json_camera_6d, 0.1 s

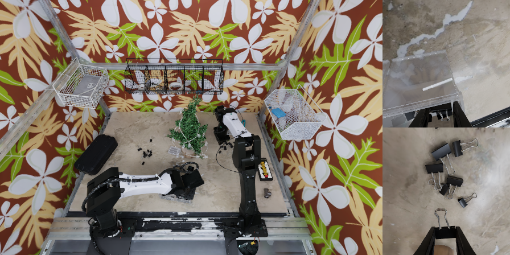R 171 88 988, -1 64 77, 27 74 -62, 25. L -18 326 824, 16 44 88, 93 22 -28, 26. Camera 891, 0 -64 -77
{"right": {"position": [0.171, 0.088, 0.988], "rotation": [0.964, -0.197, 0.180, 0.267, 0.740, -0.617], "gripper": 0.025}, "left": {"position": [-0.018, 0.326, 0.824], "rotation": [0.321, -0.869, 0.376, 0.933, 0.223, -0.281], "gripper": 0.026}}

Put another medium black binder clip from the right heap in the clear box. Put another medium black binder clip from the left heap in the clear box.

{"right": {"position": [0.171, 0.088, 0.988], "rotation": [0.963, -0.198, 0.180, 0.268, 0.740, -0.617], "gripper": 0.013}, "left": {"position": [-0.021, 0.331, 0.828], "rotation": [0.334, -0.858, 0.390, 0.929, 0.230, -0.291], "gripper": 0.012}}
